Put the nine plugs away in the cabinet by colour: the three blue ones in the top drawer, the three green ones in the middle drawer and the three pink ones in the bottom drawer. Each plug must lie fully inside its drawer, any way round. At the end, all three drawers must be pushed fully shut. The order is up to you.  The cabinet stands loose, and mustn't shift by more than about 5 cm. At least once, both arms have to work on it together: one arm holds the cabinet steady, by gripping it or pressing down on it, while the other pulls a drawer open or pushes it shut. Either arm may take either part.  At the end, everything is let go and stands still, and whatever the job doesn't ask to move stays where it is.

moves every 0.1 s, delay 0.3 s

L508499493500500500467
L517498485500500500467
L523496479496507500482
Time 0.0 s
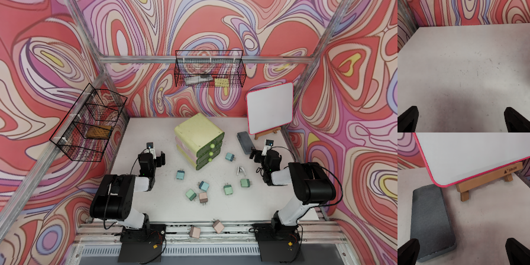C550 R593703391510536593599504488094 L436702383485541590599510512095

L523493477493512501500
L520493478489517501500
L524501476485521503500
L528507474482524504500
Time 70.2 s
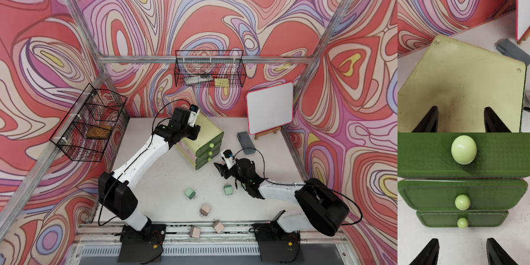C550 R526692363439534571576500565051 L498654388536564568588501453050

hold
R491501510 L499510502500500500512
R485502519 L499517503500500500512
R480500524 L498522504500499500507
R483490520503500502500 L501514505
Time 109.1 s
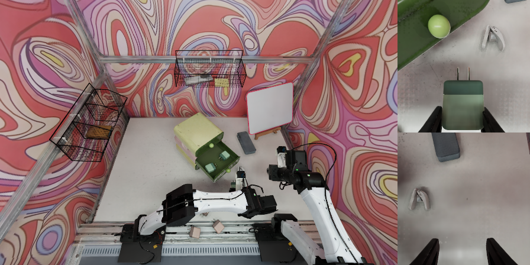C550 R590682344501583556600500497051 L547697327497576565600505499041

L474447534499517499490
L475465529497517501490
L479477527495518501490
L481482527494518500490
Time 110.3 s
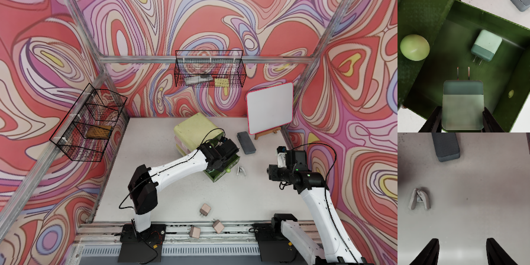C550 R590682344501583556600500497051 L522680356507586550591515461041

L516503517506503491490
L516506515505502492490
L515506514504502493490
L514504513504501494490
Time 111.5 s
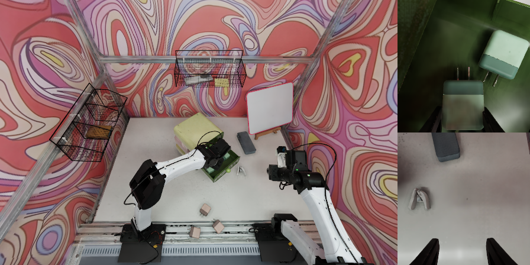C550 R590682344501583556600500497051 L521694365512587548588513454041

L509492506503500495490
L508492506503500495490
L508492506503500495490
L508492505503500495490
L506493504503500496490
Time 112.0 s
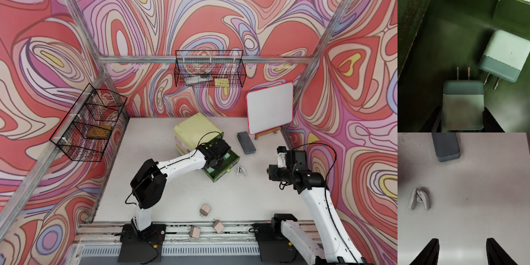C550 R590682344501583556600500497051 L522696365512587548588513454041

L504494503502500497490
L502496501
L501497500
L500498499
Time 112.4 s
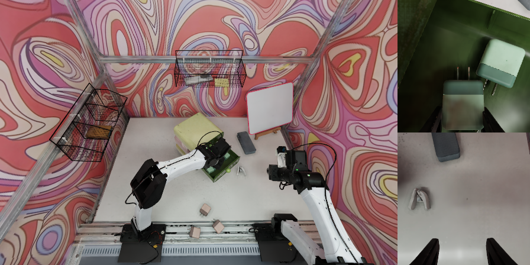C550 R590682344501583556600500497051 L524695367515586549588511454041

L499498499
L499498499
L499498499
L499498499
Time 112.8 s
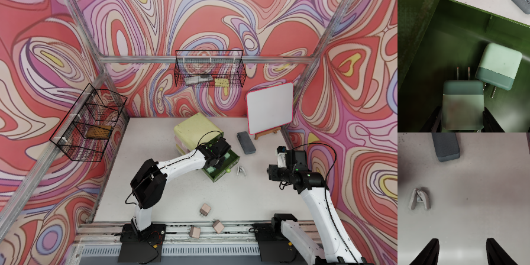C550 R590682344501583556600500497051 L524695367516585550588510454041

L499498499
L499498499
L499498499
L499498499
L499498499
L500498499
L500497500
L500498500
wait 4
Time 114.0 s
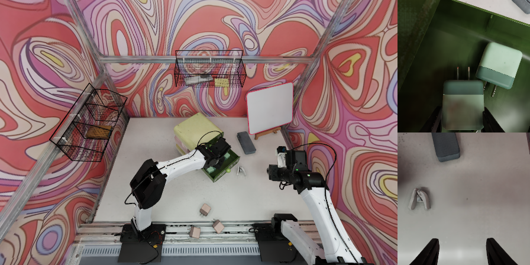C550 R590682344501583556600500497051 L524694367516585550588510454041

hold
R491503501501497499500 L500500500500500501514
R482507501503495499500 L500500500500500501510
R469512502507490500500 L500500500500500500507
R463513503511488501500
R472507505511492501500
R471503508514492502500 L499490496
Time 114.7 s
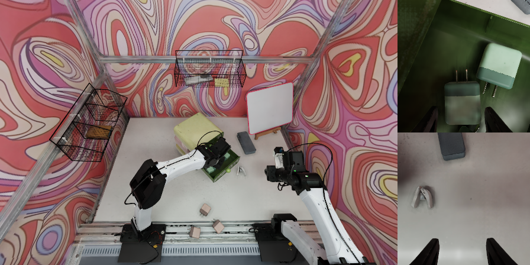C550 R586684343499582557600500503051 L524694367516585550588510454051

R467500510516491503500 L498481492
R471500508513492503500 L498479492
R472496509513492504500 L498469489500502500500
R472492510514493505500 L497465484500505500500
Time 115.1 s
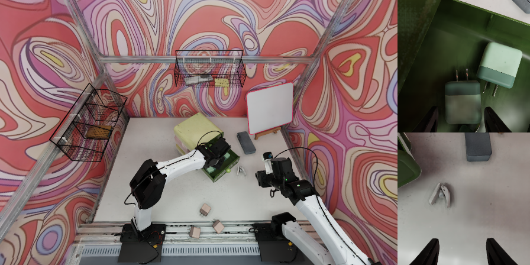C550 R575689342489577563598499517051 L523694366515585550588510454051

R469494508514491505500 L497465480499506501500
R465495506515490506500 L493467472498512501500
R464492507516490507500 L490472467497518501500
R468490506515491507500 L489481468496518502500
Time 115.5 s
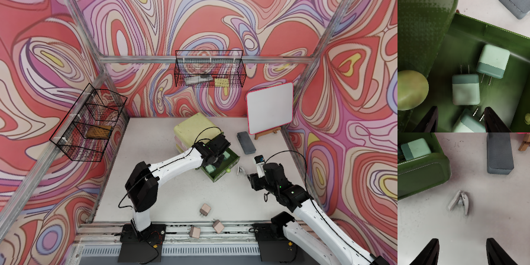C550 R566691343479570568595499530051 L522684364517585550588510454051

R466494506512495506500 L486493464496520503500
R463499505509498505500 L485505461495521505500
R462502503507500505500 L484512460494521505500
R473504511506498505500 L485513459494522504500
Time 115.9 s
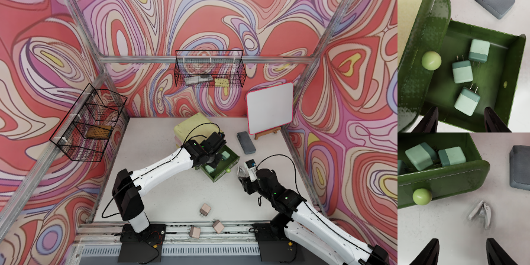C550 R555692342467561572590499543051 L519672356526584548582508443051

R482500519508495507500 L485514458495524504500
R486494521509493508500 L487515462495522504500
R477491523510487509500 L488517461495522504500
R469488525512483509500 L489520460495523504500
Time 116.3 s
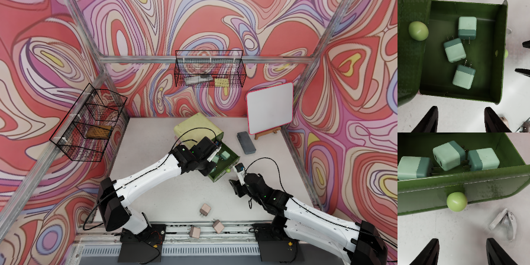C550 R544696341462560571587497549051 L512672345531586540570508429051

R470487524512484509500 L490521463495521504500
R467484526513486510500 L492520464495520505500
R463481530515488511500 L494520466495520505500
R460481536515490512500 L493523464494520506500
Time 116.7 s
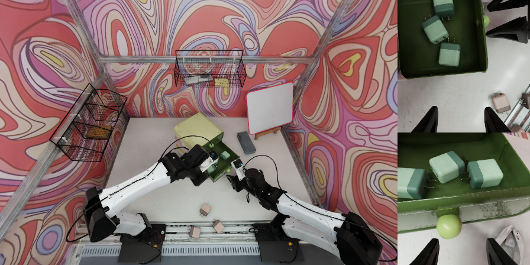C550 R541699349455555570584499555051 L506676334535588531555508417051

R467475531515493511500 L495519472495516505500
R466465535515495512500 L495519472495516505500
R465463538515497511500 L496521470495516505500
R462469543512498509500 L494525465495518506500
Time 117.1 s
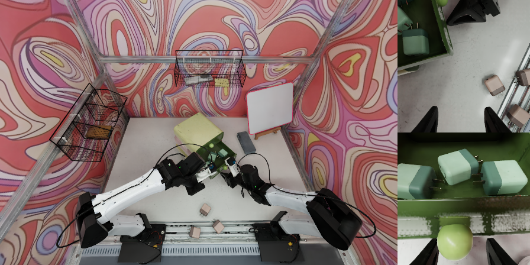C550 R534703355446551567578500563051 L503680325536591522540507408051

R470474533510499507500 L495520472495515505500
R474477528508499506500 L495522470495516507500
R475481526507499505500 L495526467495518508500
R477486523505499504500 L494527467495518508500
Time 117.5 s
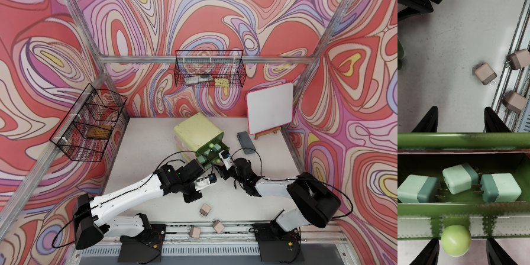C550 R525699366442543569577500564051 L501685317535593515526506404051

R478486521505499504500 L493528465495519509500
R480487518504499503500 L493528464496519509500
R482488516504499503500 L494525467497517509500
R484489513504499503500 L494528466497518510500
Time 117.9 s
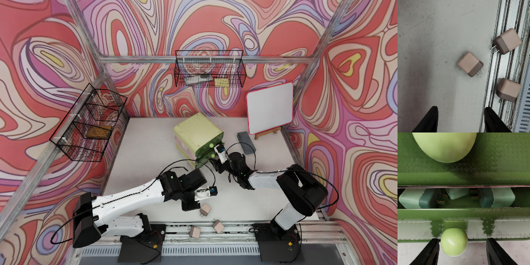C550 R519697373441539571577500564051 L500691308530595508510505401051

R487491509503499502500 L494529467498518511500
R489492507503499502500 L493529471498516511500
R489491507503499502500 L494531470498510508500
R490491506503499503500 L496532470499504505500
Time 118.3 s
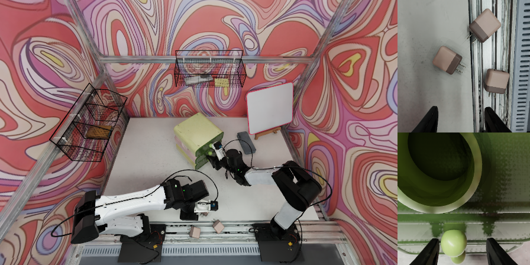C550 R516696377441538571577500564051 L499697298524597501492503400051

R490490505503499503500 L497535465499501503500
R491490505503499503500 L499527474
R491490505503500502500 L502517487500497501500
R492490505503500502500 L504509497500496500500
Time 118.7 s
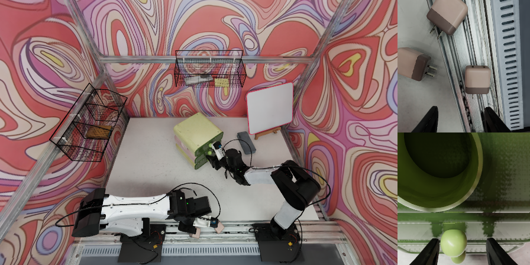C550 R516697377440538571576500565051 L496705287517598497478501402051

R498491497503500502500 L502507499500497501500
R505492491503500502500 L499508499500498502500
R513496481503499502500 L498508499500499503500
R521502472502499502500 L497508499500499503500
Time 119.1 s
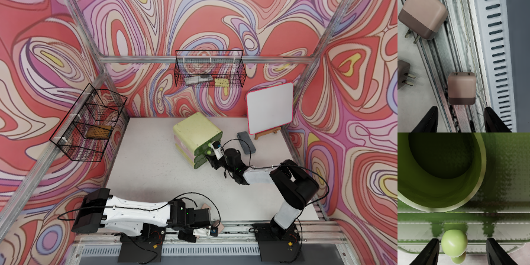C550 R515697378440538571576500564051 L497708283518598497479501402051

R524514470 L497508499500500503500
R521520475 L497506499
R517520481 L498503499
R512519487
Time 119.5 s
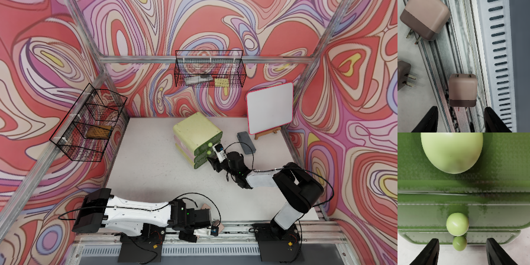C550 R518697373440536571576499565051 L497709283518598498480501402051

R509519491
R507520492
R507517492
R507514492
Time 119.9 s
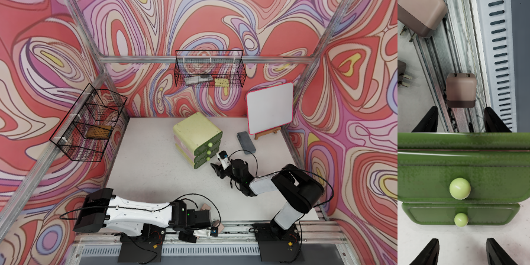C550 R522703368439535571576500565051 L496710282517599497480501402051

R507513493
R507513492
R507514492
R507515492
